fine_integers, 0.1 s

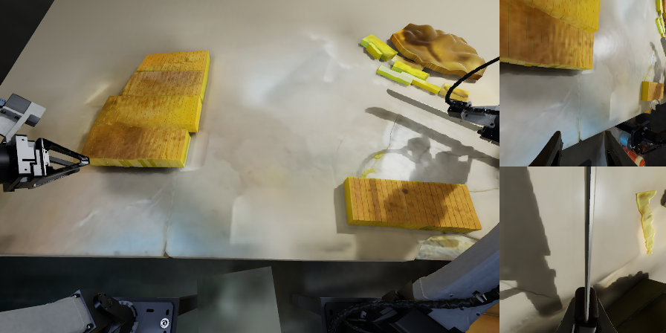R 408 -614 47, 24 -40 -88, 75 -50 43, 16. L 260 311 177, 38 -56 -74, 1 -79 61, 42. Camera 64 -7 557, 45 1 -89, 0 -100 -1
40752,-61373,4684,23670,12031,396,1597,26021,31083,17677,24474,1723,4759,4180

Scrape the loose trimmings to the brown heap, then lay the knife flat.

42704,-58828,3923,24089,9952,55,0,26007,31080,17670,24471,1703,4753,4202
